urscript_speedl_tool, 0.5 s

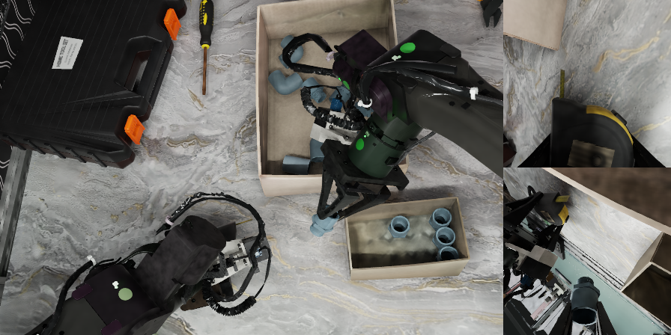R -3 716 216, -53 71 -46, 77 63 9, 22. L -181 816 188, 18 86 47, 27 41 -87, 68. Camera 868, -14 92 36, 99 15 0

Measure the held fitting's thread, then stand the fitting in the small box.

speedl(in_tool([0.009, -0.001, 0.047, 0.01, 0.04, -0.01]), a=5) # right
rq_move(224) # right
speedl(in_tool([0.103, 0.040, -0.049, 0.42, 0.16, 1.47]), a=5) # left
rq_move(127) # left
